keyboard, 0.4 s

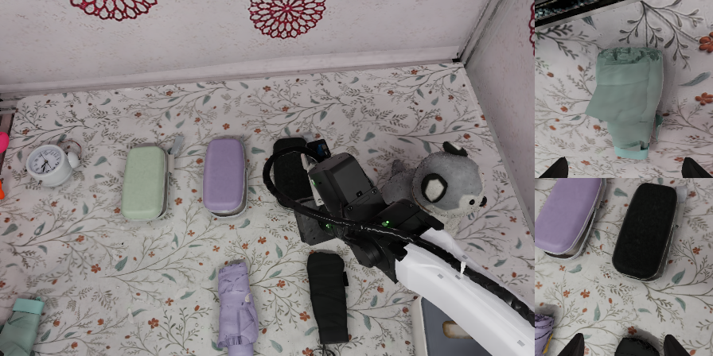R 70 672 307, -26 82 51, 94 9 34, 56. L -473 731 87, 18 98 10, -97 16 17, 81. Camera 833, -1 88 48, 100 1 0

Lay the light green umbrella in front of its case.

R> d1 r1 w1 L> f10
